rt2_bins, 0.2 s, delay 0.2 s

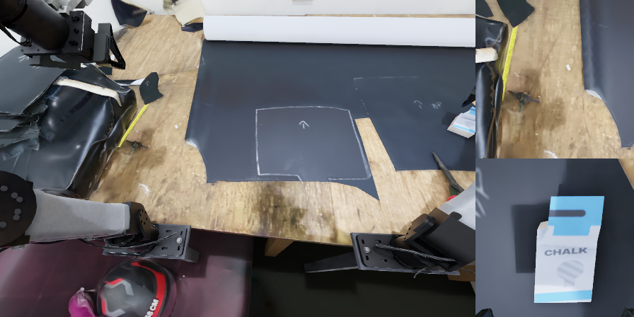R 389 -634 84, 12 -9 -99, -63 -78 -1, 85. L 271 352 321, 48 0 -88, 0 -100 0, 92. Camera -71 48 532, 52 7 -85, 5 -100 -5

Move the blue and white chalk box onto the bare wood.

0 127 127 118 129 129 126 22 128 128 128 128 128 128 0
